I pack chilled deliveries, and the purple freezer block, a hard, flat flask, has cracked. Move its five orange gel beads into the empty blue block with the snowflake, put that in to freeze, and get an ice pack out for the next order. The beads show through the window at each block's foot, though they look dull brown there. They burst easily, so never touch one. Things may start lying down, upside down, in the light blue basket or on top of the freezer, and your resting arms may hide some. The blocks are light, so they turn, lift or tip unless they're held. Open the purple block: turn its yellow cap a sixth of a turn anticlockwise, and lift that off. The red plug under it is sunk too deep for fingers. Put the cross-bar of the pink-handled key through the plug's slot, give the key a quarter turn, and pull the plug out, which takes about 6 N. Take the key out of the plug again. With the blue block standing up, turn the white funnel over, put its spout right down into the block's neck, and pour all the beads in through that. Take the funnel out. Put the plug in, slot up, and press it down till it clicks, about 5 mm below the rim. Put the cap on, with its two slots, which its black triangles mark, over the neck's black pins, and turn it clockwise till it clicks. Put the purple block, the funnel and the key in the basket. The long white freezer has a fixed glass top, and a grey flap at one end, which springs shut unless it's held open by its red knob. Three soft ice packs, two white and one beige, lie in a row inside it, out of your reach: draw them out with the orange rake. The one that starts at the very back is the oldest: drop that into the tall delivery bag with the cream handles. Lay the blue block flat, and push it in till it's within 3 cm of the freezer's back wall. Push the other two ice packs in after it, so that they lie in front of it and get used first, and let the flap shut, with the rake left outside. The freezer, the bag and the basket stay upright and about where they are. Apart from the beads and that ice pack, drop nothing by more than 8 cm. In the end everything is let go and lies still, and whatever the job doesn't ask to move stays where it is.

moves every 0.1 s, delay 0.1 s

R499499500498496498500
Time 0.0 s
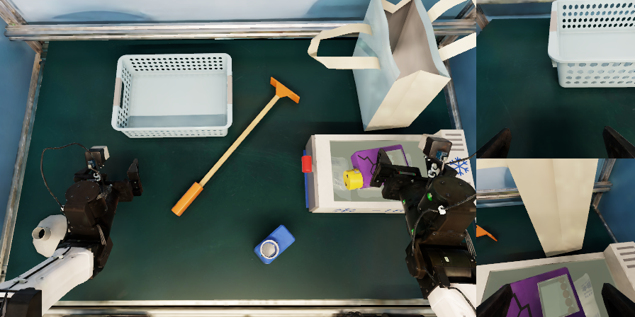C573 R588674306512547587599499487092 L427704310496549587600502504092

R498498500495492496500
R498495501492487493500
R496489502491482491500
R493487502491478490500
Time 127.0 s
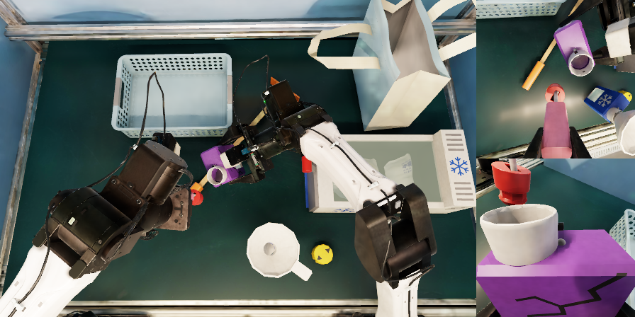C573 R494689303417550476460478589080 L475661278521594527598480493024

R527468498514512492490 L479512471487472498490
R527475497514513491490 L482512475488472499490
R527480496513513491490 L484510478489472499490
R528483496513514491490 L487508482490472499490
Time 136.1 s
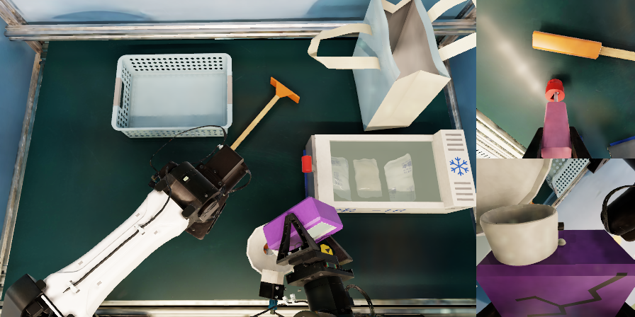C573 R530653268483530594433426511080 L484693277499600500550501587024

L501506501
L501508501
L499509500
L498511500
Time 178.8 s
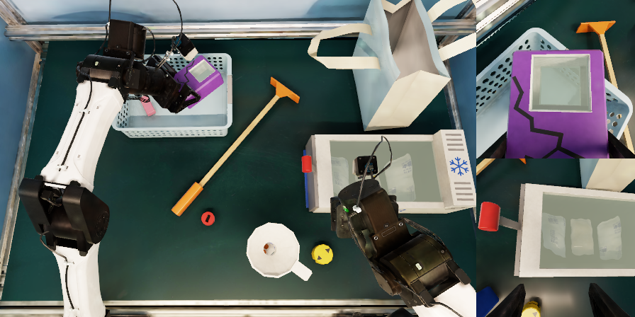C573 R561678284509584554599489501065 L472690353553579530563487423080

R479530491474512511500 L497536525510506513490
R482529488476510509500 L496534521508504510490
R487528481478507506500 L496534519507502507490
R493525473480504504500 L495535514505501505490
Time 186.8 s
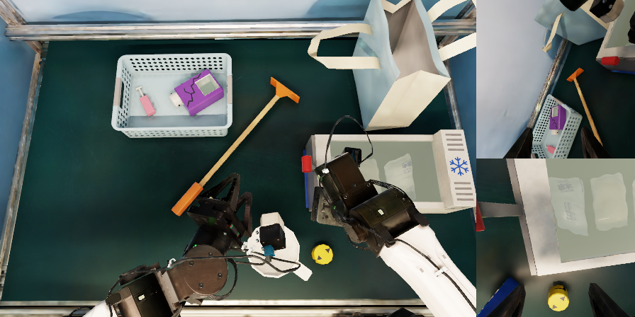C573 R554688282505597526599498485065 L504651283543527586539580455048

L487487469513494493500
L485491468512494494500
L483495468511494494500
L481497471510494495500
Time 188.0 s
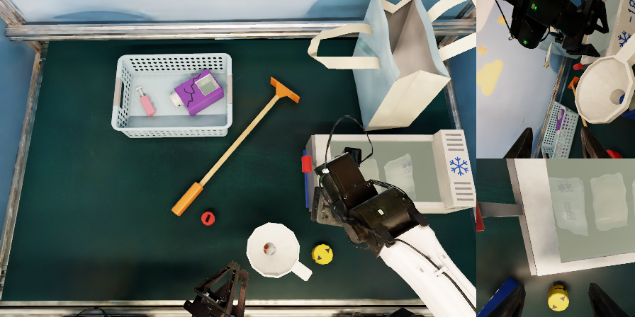C573 R554688282505597526599498485065 L504661248552508585529592474048

L501514481511499508500
L505513483511500509500
L514506486510502506500
L522501486510503504500
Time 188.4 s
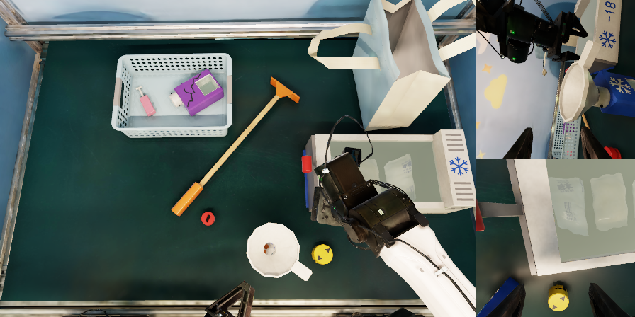C573 R554688282505597526599498485065 L508668241556506583515598484048

L517496490507502500500
L520495490506503499500
L520495491506503499500
L517497492505502499500
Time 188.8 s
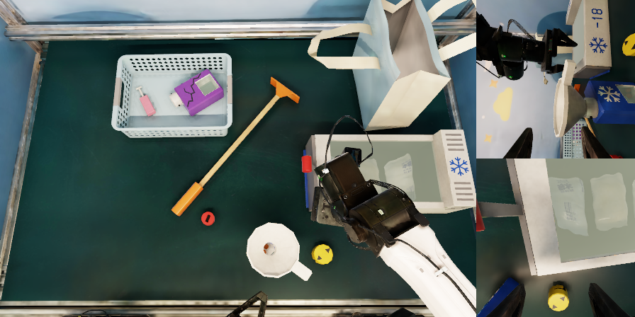C573 R554688282505597526599498485065 L515672237559504581505600492048

L514502496505501500500
L510501501504500499500
L509502504503500499500
L508501505502500499500
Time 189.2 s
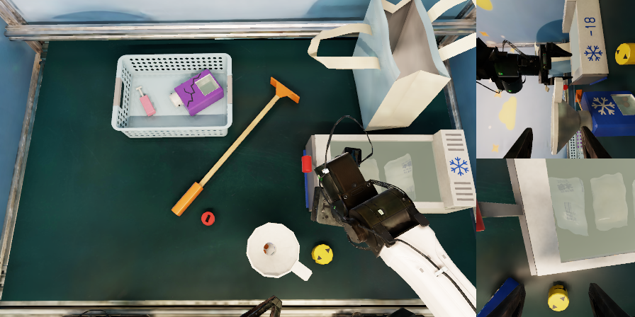C573 R554688282505597526599498485065 L521676235561503579498600498048

L505499506502499498500
L504497508501498497500
L503496509500497497500
L502494511500497497500
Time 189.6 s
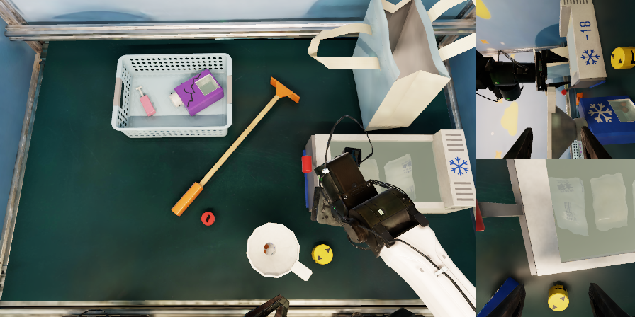C573 R554688282505597526599498485065 L524678235563503578495600501048

L502494511500497496500
L502497511500497498500
L500498508500497498500
L498496506499497497500
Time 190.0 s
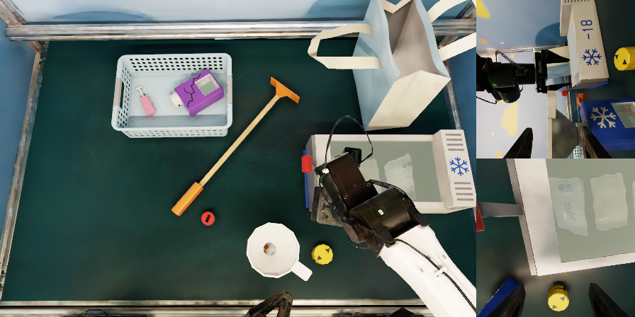C573 R554688282505597526599498485065 L526678237562502578495600501048

L497496505499498497500
L496497505499498497500
L496497505499498497500
L496497505499497497500
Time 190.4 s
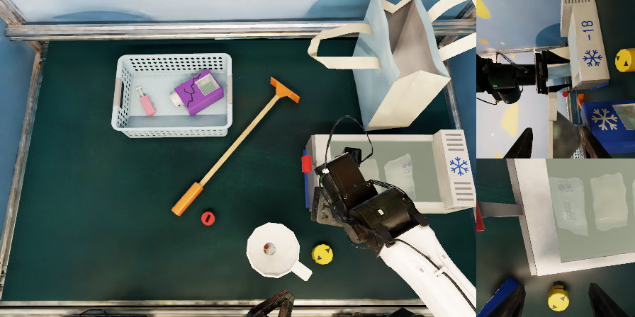C573 R554688282505597526599498485065 L526678237562502578495600501048

L496497504499497497500
L496497503500498497500
L497497503500498498500
L497499502
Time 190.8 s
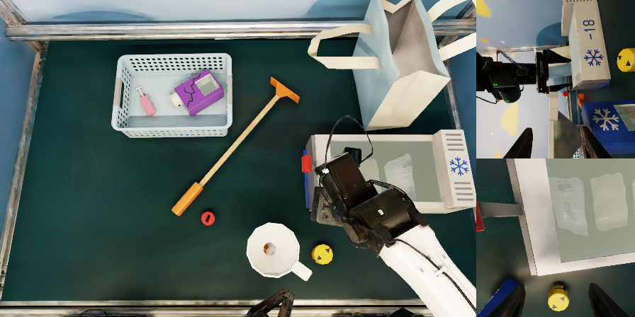C573 R554688282505597526599498485065 L526677238562501578497600501048

L497501502
L498502501
L499502500
L499502500
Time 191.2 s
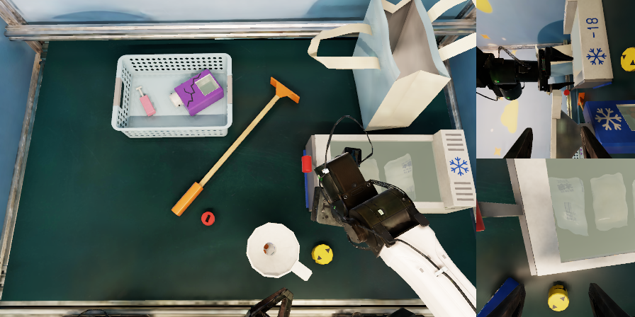C573 R554688282505597526599498485065 L526676239561500579499600501048

L500502500
L500502500
L500502499
L500502499
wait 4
L505499507
L511496513500499500500
L511496513
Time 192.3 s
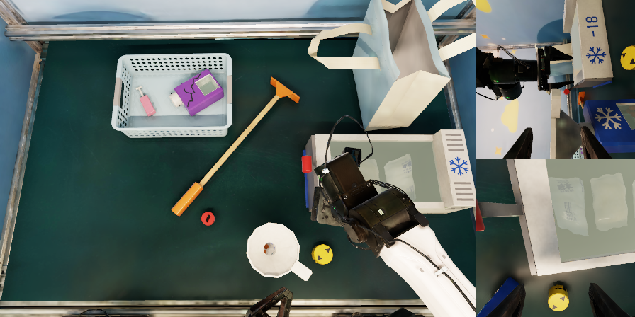C573 R554688282505597526599498485065 L525677240560501580498600501048

L515495512
L516496510
L517497511
L516497510
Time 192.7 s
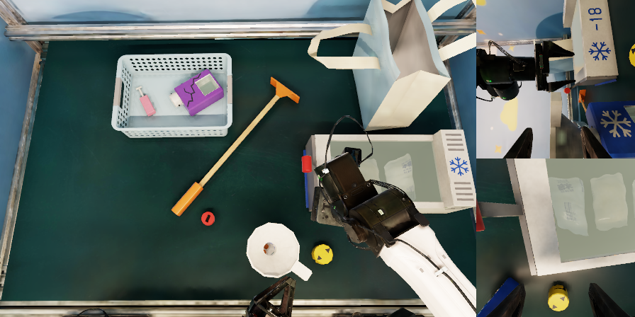C573 R554688282505597526599498485065 L527677245557501582497600501048

L515496507
L514495505
L513495505
L513495506
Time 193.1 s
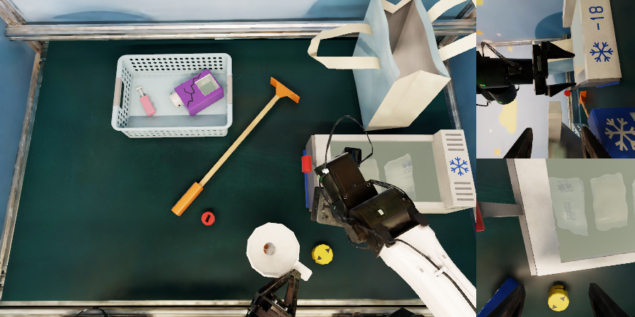C573 R554688282505597526599498485065 L530677247558501582497600501048

L513496506
L511496504
L510496501
L508496500
